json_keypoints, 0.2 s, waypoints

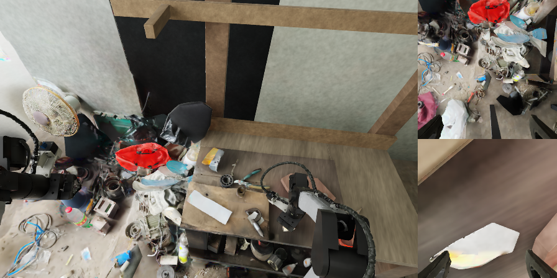R 305 -389 7, 13 -16 -98, 70 -68 20, 82. L 277 354 310, 48 0 -88, -1 -100 0, 93. Camera -41 -60 874, 66 -1 -75, -1 -100 0
{"right": {"points": [289.3, -369.7, 124.5, 269.0, -353.9, -3.2, 340.3, -423.2, 17.2]}, "left": {"points": [219.1, 354.5, 415.7, 276.2, 297.7, 310.3, 276.9, 410.9, 310.4]}}

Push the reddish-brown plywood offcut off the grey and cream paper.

{"right": {"points": [288.7, -363.5, 141.5, 266.4, -333.5, 16.6, 327.5, -414.3, 27.9]}, "left": {"points": [219.0, 354.5, 415.8, 276.1, 297.7, 310.3, 276.8, 410.9, 310.5]}}
